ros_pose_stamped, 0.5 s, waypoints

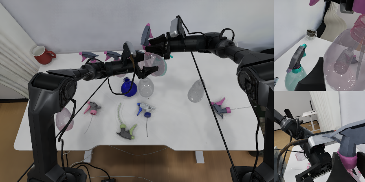R 467 2 338, 12 98 -12, 97 -15 -21, 29. L 452 -6 251, 26 -94 -21, -93 -30 20, 75. Camera 2 -1 850, 47 9 -88, 0 -100 -10
right_pose: {position: {x: 0.4670, y: 0.0020, z: 0.3379}, orientation: {x: -0.610, y: -0.433, z: -0.448, w: 0.489}}
right_gripper: {position: 0.0295}
left_pose: {position: {x: 0.4522, y: -0.0061, z: 0.2506}, orientation: {x: 0.663, y: -0.405, z: 0.459, w: 0.430}}
left_gripper: {position: 0.0751}

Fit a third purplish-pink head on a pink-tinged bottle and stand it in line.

right_pose: {position: {x: 0.4655, y: 0.0005, z: 0.3321}, orientation: {x: -0.610, y: -0.434, z: -0.446, w: 0.490}}
right_gripper: {position: 0.0000}
left_pose: {position: {x: 0.4520, y: -0.0060, z: 0.2504}, orientation: {x: 0.663, y: -0.405, z: 0.459, w: 0.430}}
left_gripper: {position: 0.0353}
